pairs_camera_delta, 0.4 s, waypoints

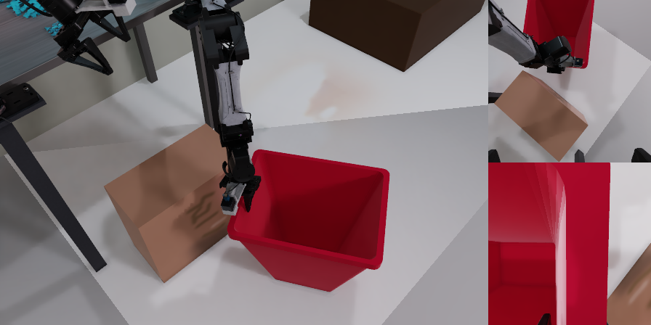R -4 126 1165, 8 87 48, -94 -9 32, 31. L -237 -204 753, 57 56 60, -16 79 -59, 95. Camera 604, -5 -64 -77

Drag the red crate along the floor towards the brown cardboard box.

R: position x=-11 y=-6 z=+6 rotation rx=+2.0 ry=-1.0 rz=+2.2 grip=-30 | L: position x=+0 y=+0 z=+0 rotation rx=+0.0 ry=+0.1 rz=-0.1
